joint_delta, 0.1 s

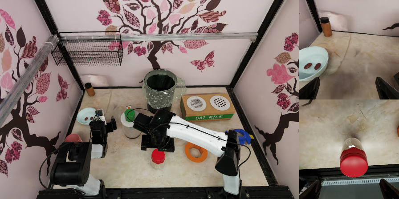R joints 62 113 111 -87 0 67, 173 28 186, 1 2 -100, -9 -100 -2, 91. L joints 0 90 22 48 -7 -4, 395 326 114, 94 13 -32, 14 -99 1, 91. Camera -132 62 905, 65 0 -76, -2 -100 -1

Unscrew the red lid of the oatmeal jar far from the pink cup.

R503509511477501508500
